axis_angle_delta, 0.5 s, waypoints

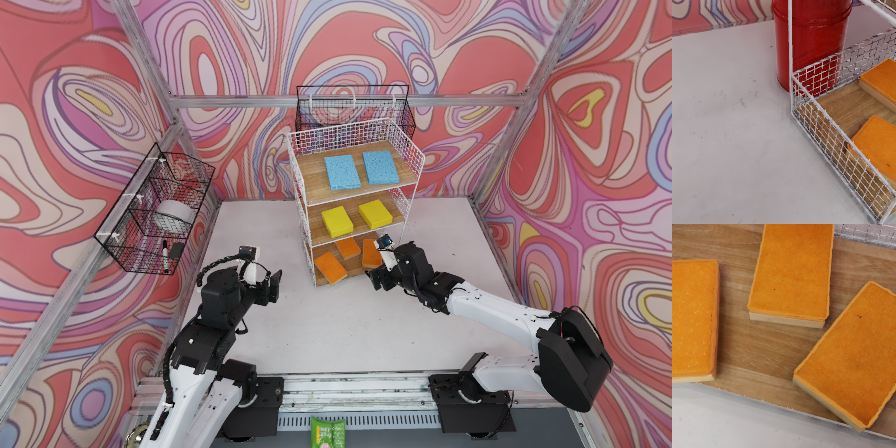R 310 -81 152, 68 40 -62, 52 -86 1, 91. L 238 245 253, 88 -21 -42, -24 -97 0, 90. Camera -132 57 884, 64 -1 -77, -1 -100 0

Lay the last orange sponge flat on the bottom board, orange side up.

right position: -1.1 -2.2 0.0; rotation: -0.30 0.61 0.73 3.7; gripper: 9.1
left position: 0.0 0.0 0.0; gripper: 9.1
